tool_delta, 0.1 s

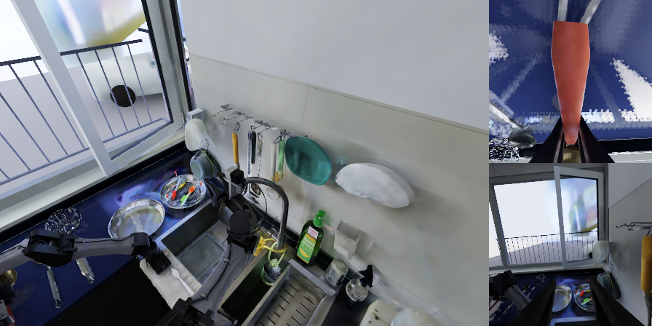R -100 480 507, -69 -30 66, 68 7 73, 50. L -917 947 311, -22 96 15, -67 -4 -74, 18. Camera 984, 0 63 77, 100 1 0

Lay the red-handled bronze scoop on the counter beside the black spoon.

R500500500500500500501 L510486515507503497482
